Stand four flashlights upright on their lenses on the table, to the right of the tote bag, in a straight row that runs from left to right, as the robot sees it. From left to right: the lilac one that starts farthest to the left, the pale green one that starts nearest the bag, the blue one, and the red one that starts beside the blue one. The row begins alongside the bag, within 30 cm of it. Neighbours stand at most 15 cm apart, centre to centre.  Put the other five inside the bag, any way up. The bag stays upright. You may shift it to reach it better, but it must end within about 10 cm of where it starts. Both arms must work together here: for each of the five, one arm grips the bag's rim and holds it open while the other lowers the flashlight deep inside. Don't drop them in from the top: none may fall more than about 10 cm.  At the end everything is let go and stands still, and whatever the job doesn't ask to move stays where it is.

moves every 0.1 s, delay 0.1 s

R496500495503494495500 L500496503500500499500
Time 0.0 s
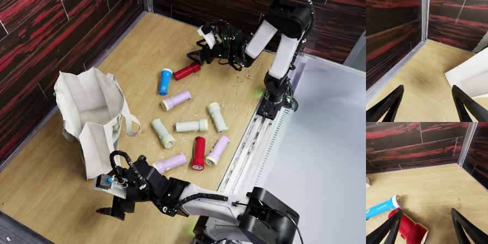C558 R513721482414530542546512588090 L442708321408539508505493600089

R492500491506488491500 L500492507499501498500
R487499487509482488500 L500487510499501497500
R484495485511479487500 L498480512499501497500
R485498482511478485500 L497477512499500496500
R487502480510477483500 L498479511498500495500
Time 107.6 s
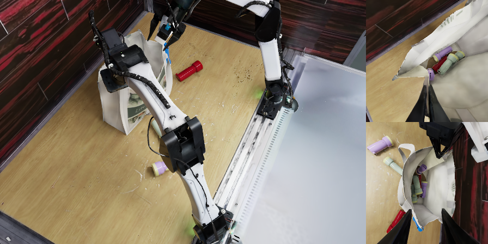C558 R482669432447580473416455531054 L450682404469584545588507547003

R536511507507504496500 L504508496497499497498
R542519506508504493500 L504508496497499497498
R528508507507503498500 L504508496497499497498
R523509506507503500500 L504508496497499497498
R524517504506503498500 L504508496497499497498
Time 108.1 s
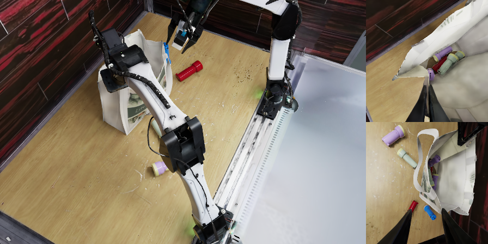C558 R497674433454586480413461531054 L450682404469584545588507547003

R530527503506503496500 L504508496497499497498
R521517504505503499500 L504508496497499497498
R518517504505503500500 L504501494497498497498
R517520503505503500500 L504495493497497497498
R523529502505503498500 L504488493498496497498
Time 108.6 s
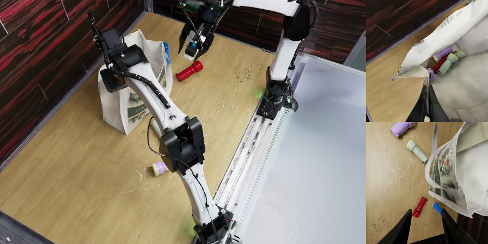C558 R507684432461591483411468532054 L450682404470584545588507547003

R516521503505502500500 L504488492498496497498
R514521504505503501500 L502484485499492498498
R513524503504503501500 L501480479499488499498
R518533502504503499500 L499475473500484500498
R512524503504503500500 L496475476500485501498
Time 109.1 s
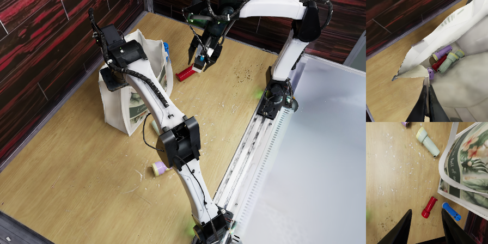C558 R516696431468594486409474532054 L451682403472587541586504551003

R510524503504503501500 L490476474501482503498
R509527502503503501500 L484476473502480505498
R515535501503503500500 L480476470503477507498
R510525502503502501500 L482476472502480507498
R508525502503502502500 L479476464502476507498
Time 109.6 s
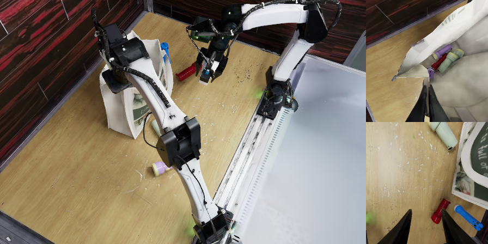C558 R523710429474596488408480534054 L452681400471589536580502560003

R506527502503503502500 L475475458501473507498
R508528502503503501500 L475475457501474506498
R504517503503502502500 L472475449501470507498
R498505504503502504500 L471476441501467507498
R496499504502501505500 L468476433501465508498
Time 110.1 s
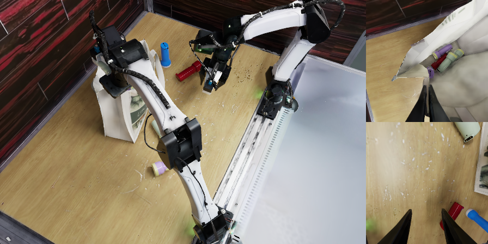C558 R527719429477597489408482535054 L449681394465589530567502574003

R498499504502501504500 L464476430501464508498
R500500504502501503500 L467476441500470509498
R501500504502501502500 L464479443500473510498
R502500504502501502500 L465482446499476510498
R502500504502501502500 L466483447499478510498
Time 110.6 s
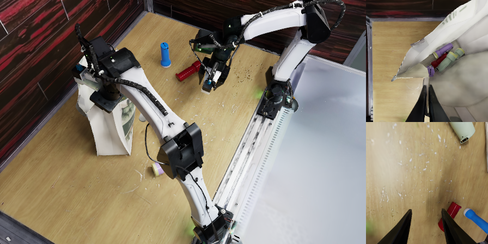C558 R526719429475596489408480535054 L442681379460590518545502589003

R502500504502501502500 L467488451499480510498
R502501504 L471493457499483510498
R502501504 L475496464499486509498
R501501503 L478498469499488508498
R501501503 L479499472498489507498
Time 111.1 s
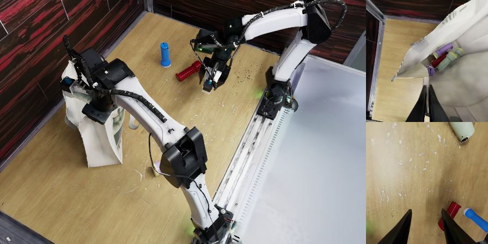C558 R526719429475596490409480535054 L437682371455588514535503594003

R501501503 L479502474498490506498
R501501503 L479504476498490505498
R501501503 L480507477497490505498
R501501503 L480509478497490504498
R501501503 L480511478497490504498
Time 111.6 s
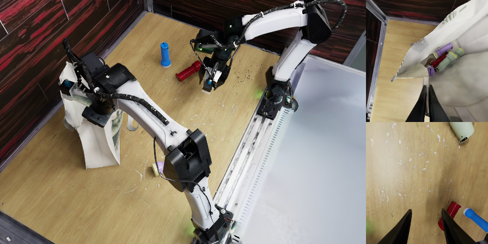C558 R526719429474596490409479535054 L437682369453587515534502594003

R501501503 L480511479497490504498
L479511479496490503498
L479510480496490503498
L479510480496490503498
L479510480496490503498
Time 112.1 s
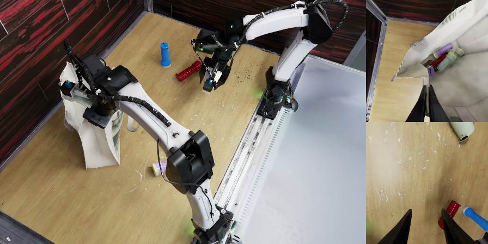C558 R526719429474596491409478535054 L437682369452586516534501594003

L479511480496490502498
L479510480496490502498
L479510480495490502498
L479510480496490502530
L479510480496490502530
L481508478495491503520
L486495481496493506500
L489492481496494506500
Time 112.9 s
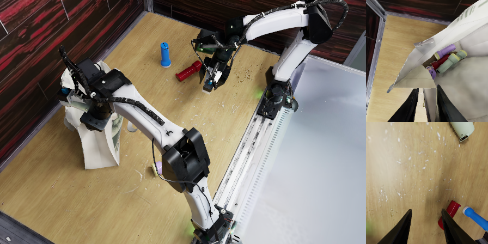C558 R526719429473596491409478535054 L434687368454588514530501595031

L490491481495495506500
L494477480495496505500
L499463478495497505500
L498462479496497505500
L502452482497498507500
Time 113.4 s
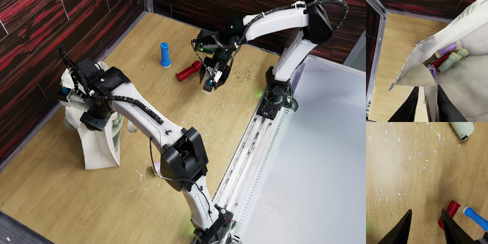C558 R526719429473596491409478535054 L435685367456589512530502595031

L505448485497500507500
L504448487497501507500
L516462493496504505500
L529479497494506503500
L537490501493508501500
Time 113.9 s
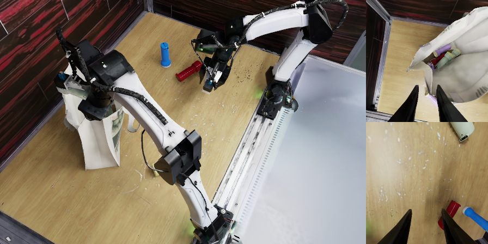C558 R526719429473596491409478535054 L439673368457589513533503594031

L524486498496505504500
L521481497499504506500
L522479498500504507500
L528482500500506506500
L519479500502504507500
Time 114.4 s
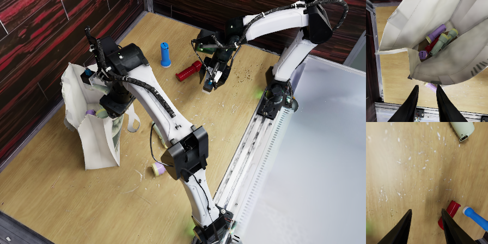C558 R526719429473596491409478535054 L454679373467594508546508588031

R494501507503503496500 L517483500502504507509
R489501514505507493500 L516486502502504506509
R483502520507510490500 L521491505501506505505
R487500516505509492500 L514486505503504507500
R489500519506511491500 L510491506503505506513
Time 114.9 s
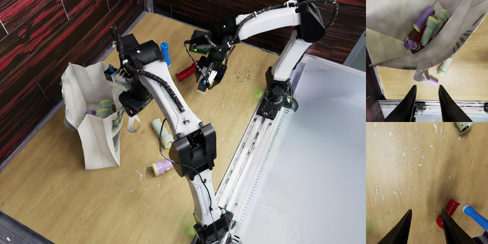C558 R522720432478598496409481538054 L468684378474596506558510581040

R490500521506512490500 L506496507504505505513
R486501524508513488500 L508503511503506504508
R491502519506511490500 L502495509505505506500
R493503519506511489500 L499498513505506505514
R494504521507512488500 L495506514505507504513
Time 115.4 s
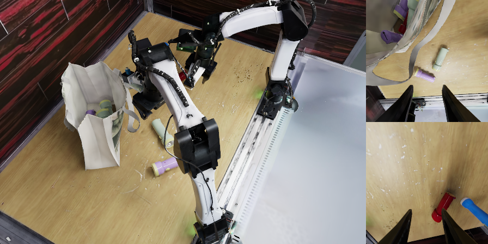C558 R516720439487599505413486547054 L477692381482598503566510575055

R489504525508513487500 L495516516503509502507
R494505519506510489500 L492511513502507503500
R495503519506511488510 L491513517503508503500
R495502520507512487510 L490517519502509502500
R490502524508513486506 L491525520501511500500
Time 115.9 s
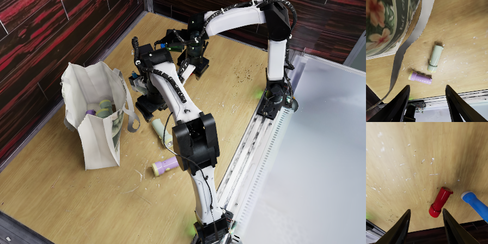C558 R511721445499599513418491557061 L480702385490599502572506569065

R496504519506511488500 L490517517501509502500
R500502519506511487500 L491518516501510502500
R500500519506511486500 L491517516502510502500
R496499520507512486500 L490519516502511501500
R499502518506511487500 L490518514501509501500
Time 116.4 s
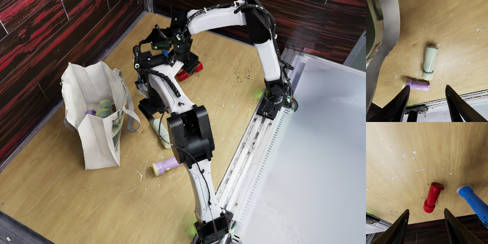C558 R504721452510598520425494566064 L482715390499600499580502560065

R506506515506510486500 L488514512502508502500
R509508513505508487500 L488508510503506504500
R508509511504507488500 L486503509504505505500
R508509511504506489500 L486502507504504506500
R507508510504505491500 L486502506503503506500
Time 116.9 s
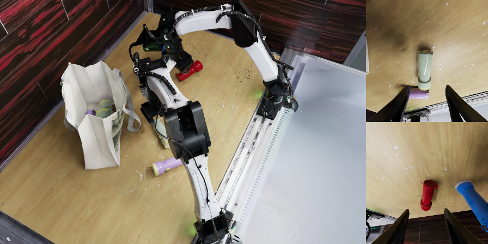C558 R502723457520595523431497572064 L483723393505600497584498554065

R507507509503505491500 L486502505503503506500
R507507508503505492500 L486501506503503506500
R505507508503504492500 L486501506503503506500
R507507508503504492500 L485500506503503506500
R507506506502503492500 L485497505503502506500
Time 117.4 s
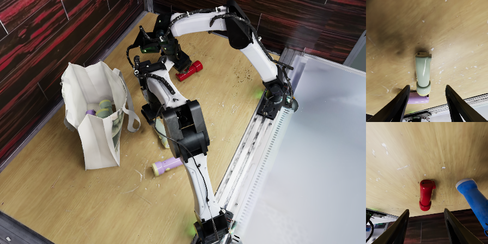C558 R501725459525594525434497575064 L483727394506600496586496552065

R508505505501503493500 L485495504503502506500
R508504505501502493500 L485493503503501507500
R507503504501502494500 L485492503503501507500
R507503504501501494500 L484492503503501507500
R507504504501501494500 L484491503503501507500
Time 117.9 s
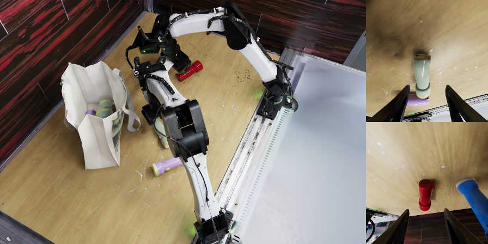C558 R501725459526593526435497576064 L484728394507600496586496551065

R507504503501501494500 L484492503503501507500
R507504503501501494500 L484492503503500507500
R507504503500501494500 L484492503502500507500
R507504503500501494500 L484491503503500507500
R507504503500501494500 L484491503503500507500
R507504503500501494500 L484489503503500508500
R507504503500501494500 L484490503503500508500
R507504503501501495500 L484489503503500508500
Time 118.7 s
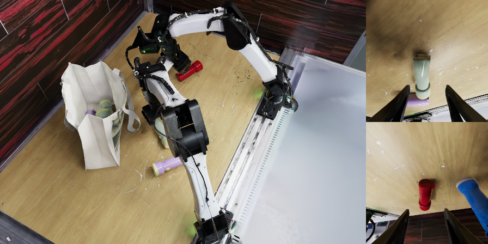C558 R501725460527593526435498576064 L484729394508600496586496551065

R505502502501501496500 L484489503503500508500
R503500501 L484489503503500508500
L484489503503500508500
L484489503503500508500
L485489503503500507500
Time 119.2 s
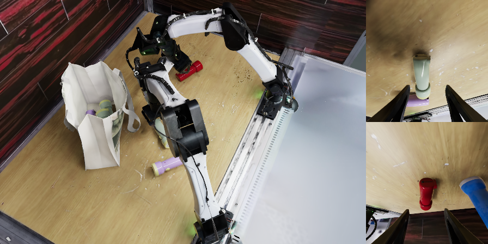C558 R503726460531592526436500577064 L483729394507600496586496551065

L487490503503500506500
L490490503503501505500
L492490504503501504500
L493490503503501503500
L493490503503500503500
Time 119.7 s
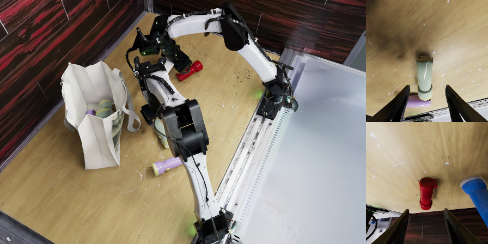C558 R503726460532591526436500577064 L482729394504600496587498550065

L494490503503500503500
R503514502500501500500 L494490503503500503500
R507529504500503500500 L494490503503500503500
R507529504 L494490503503500503500
R504530505500502502500 L494490503503500503500
R498529506500501505500 L494490503503500503500
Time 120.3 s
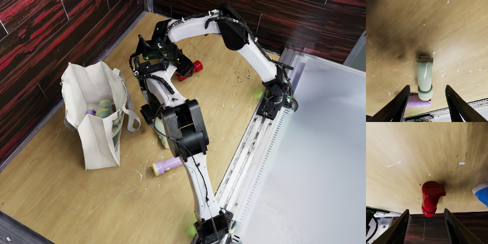C558 R507733461536590525438503578064 L482729395504600496587499550065

R499530505500500505500 L495490503503500502500
R498527505500500504500 L496492502
R495518503500500505460 L497492501
R494511502500499504460 L497493500
R496507501500499503460 L498493500
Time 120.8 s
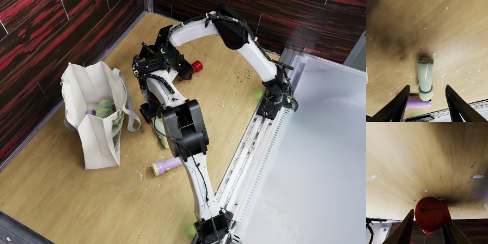C558 R507741463534591525439501579041 L481728395502600497587499550065

R497507500499499502466 L498493500
R497507500499499502466 L498493500
R497507500499499502466 L498493500
R495493501499502509490 L498493500
R494479503498505515490 L498494500
R493471508497508522490 L498495499
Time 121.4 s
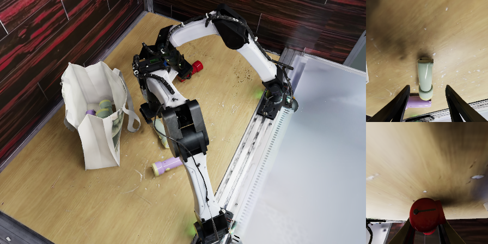C558 R508741463533591525439500579036 L481728395502600498587499550065

R492464514497511527490 L499497500
R492462517497512530490 L499500500
R491464518497512531490
R490468518497512531490
R489469518497512531490
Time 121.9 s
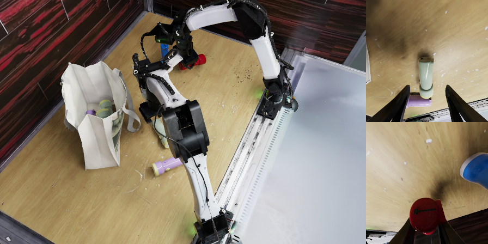C558 R509731470511598519453488588036 L481726395502600499587499550065

R487468519497512532490
R485466519497512532490
R483465520498511533490
R481464521498511534490
R479466521499511534490
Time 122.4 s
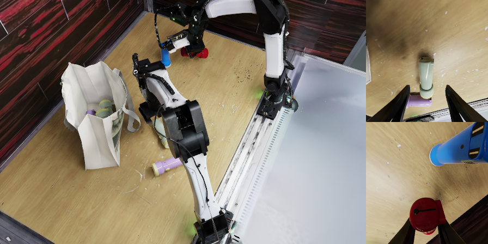C558 R511724478486598516474481595036 L480726395502600499587499550065

R477465522499511534490
R474467523499511535490
R472466524499511536490
R470467526500511536490
R468465527501511537490
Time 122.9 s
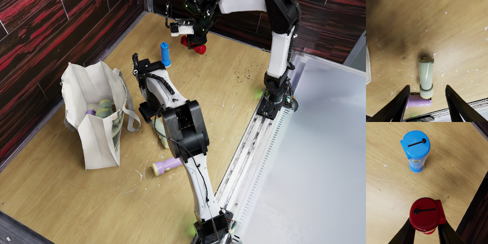C558 R509720488461591517497481598036 L480726395502600499587499550065

R465463528501511538490
R464461529502511539490
R463459530503511539490
R462458531504511539490
R468460523504507531490
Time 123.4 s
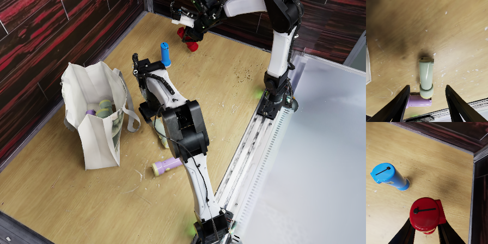C558 R503718497439576523521487597036 L480726395502600499587499550065

R470464522504507530490
R472470520503507528490
R475475518503506526490
R479479515504505524490
R481477513505503522490
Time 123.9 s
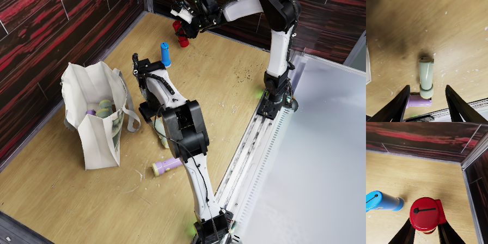C558 R497716504427561531535494594036 L480726395502600499587499550065

R483477511506502521490
R484477510506501520490
R485478509506501519490
R486478508506500518490
R486477507506500517490
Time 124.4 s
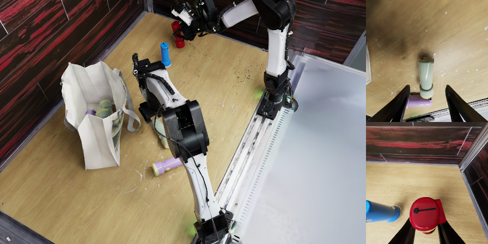C558 R495719507422552535540500591036 L480726395502600499587499550065

R488475506507499515490
R489473504507499513490
R491472503507498512490
R492474502506498511490
R492476502506498510490
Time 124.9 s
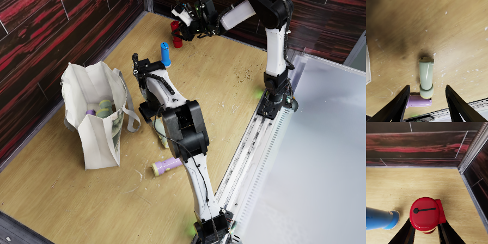C558 R493719508420548536542501591036 L480726395502600499587499550065

R493476501506498509490
R493477501506498509490
R493477501506498509490
R493477501506498509490
R493477501506498509490
R493477501506498509490
R493477502506498509490
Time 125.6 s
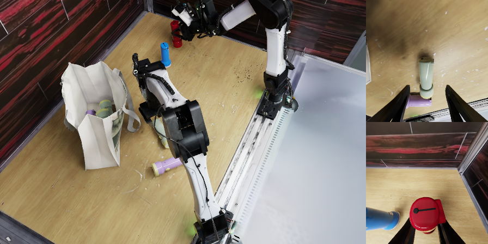C558 R493719508419547536542501591036 L480726395502600499587499550065

R494479502505499508490
R495481502504499506490
R497485502504499505490
R497486502503500504490
R497486502504500504490
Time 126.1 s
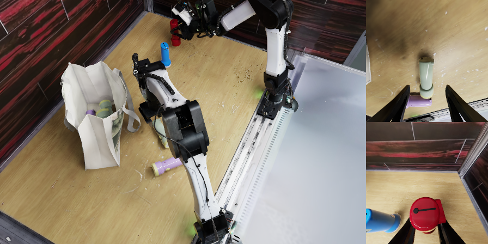C558 R492717508417543536540501591036 L480726395502600499587499550065

R498486502504500504490
R497486502504500504490
R498487502503500503490
R498487502503500503490
R497487502503500503490
R497486502503500503490
R498486502503500503490
R498487502503500503490
R498487502503500503490 L500509500496500507500
R498487502503500503490 L499519500492499513500
R497492502503500503490 L498533498491499514500
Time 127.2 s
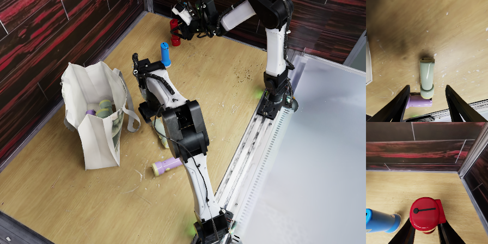C558 R492717508417543536540501591036 L479727396499600498587502550065

R497498502503500503490 L500545497491499512500
R498502502503500503490 L499546494493498508500
R498508502503500503490 L495540495496498506500
R498508502502500502537 L496524498499498504460
R498504502502500502537 L498512500500498503460
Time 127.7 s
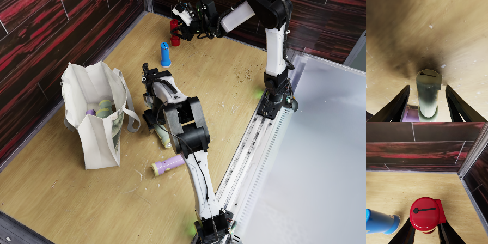C558 R492718508416541536540501592038 L479741395488599490586515548056

R498498502502500502532 L499505499500498502460
R499499501 L500505498499498501465
L501505497499498501465
R500502500 L501505498499498501465
R500503500 L502505498
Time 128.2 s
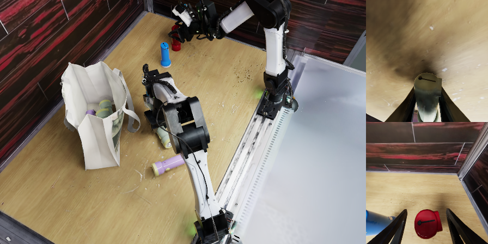C558 R491717508416539537540500592072 L479742395488599490586515548036

R506492498 L502489502504500503490
R512481495 L502474507510501505490
R511465495 L500461517517502507490
R507450497 L498448527523503509490
R497450500 L496444536527505510490
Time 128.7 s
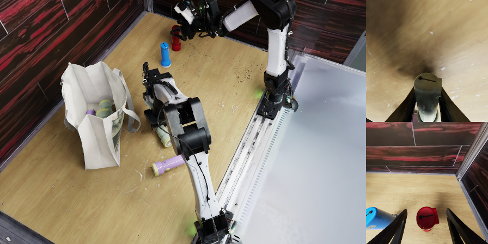C558 R494712507416539537541500591072 L478738397485599497586514549036

R489454505 L497447540528506511490
R491474503 L498456541528507511490
R497491499498500496500 L498462543528507510490
R502503496497500496500 L497465547529507510490
R502502497498500497500 L496463551531507511490
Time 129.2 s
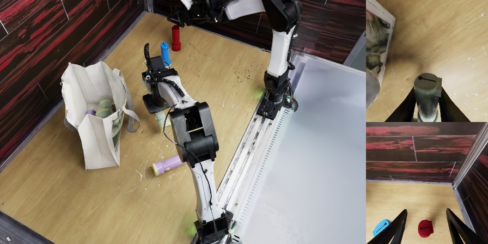C558 R491698510415537538541500591072 L476725409475593527587509548036

R501498498 L496461553532507511490
R500496498 L497460555533507511490
R499495498 L497458556535507512490
R499495498 L497459557536507512490
R499495498 L498462556536508512490
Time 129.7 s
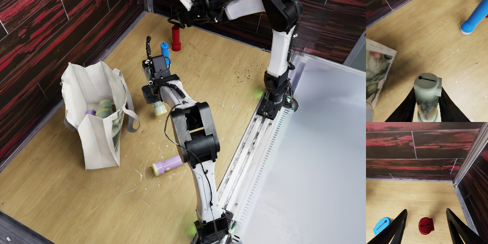C558 R492700509416539537541501591072 L473721425468578554589505545036

R499495499 L498463557536508512490
R499494499 L498468557535508512490
R499494499 L499475556534508512490
R499495498 L501477553533508512490
R499494499 L502474551533508512490
